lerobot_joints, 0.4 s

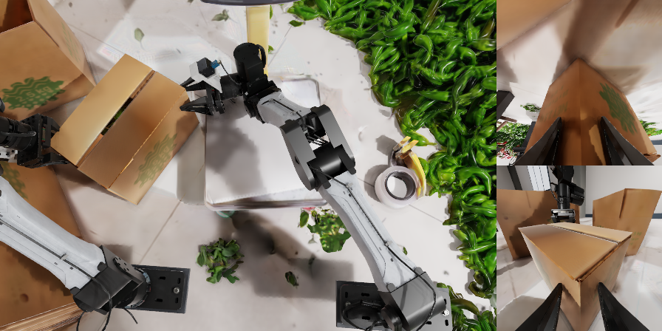R joints 32 180 134 35 -74 -8, 436 216 152, -29 96 -5, 96 29 -4, 52. L joints 46 130 88 -61 18 -54, 285 477 161, 8 -36 -93, 98 22 0, 55. Camera 52 -1 905, 28 6 -96, 7 -100 -4
{"right_j1.pos": 31.8, "right_j2.pos": 179.9, "right_j3.pos": 134.5, "right_j4.pos": 35.4, "right_j5.pos": -74.5, "right_j6.pos": -8.0, "right_grip.pos": 55, "left_j1.pos": 46.3, "left_j2.pos": 129.7, "left_j3.pos": 87.8, "left_j4.pos": -60.6, "left_j5.pos": 17.7, "left_j6.pos": -54.4, "left_grip.pos": 59}

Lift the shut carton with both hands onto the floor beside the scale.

{"right_j1.pos": 33.0, "right_j2.pos": 182.3, "right_j3.pos": 135.2, "right_j4.pos": 38.5, "right_j5.pos": -75.3, "right_j6.pos": -7.1, "right_grip.pos": 97, "left_j1.pos": 45.5, "left_j2.pos": 130.7, "left_j3.pos": 86.7, "left_j4.pos": -60.3, "left_j5.pos": 19.4, "left_j6.pos": -54.3, "left_grip.pos": 98}
